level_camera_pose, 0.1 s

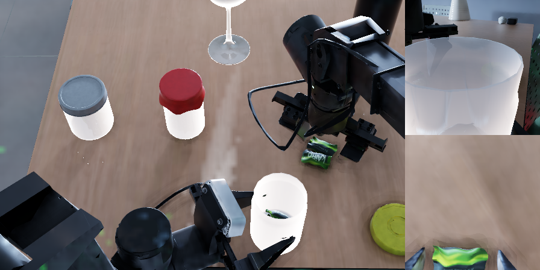R 153 692 474, 8 99 13, 82 1 -57, 59. L 60 654 331, 92 4 39, 39 1 -92, 71. Camera 705, -4 81 59, 100 5 0
R538673369508599513582501443059 L515663333592504539539501408071

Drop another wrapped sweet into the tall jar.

R538673369508599513582501443053 L515663333592504539539501408030
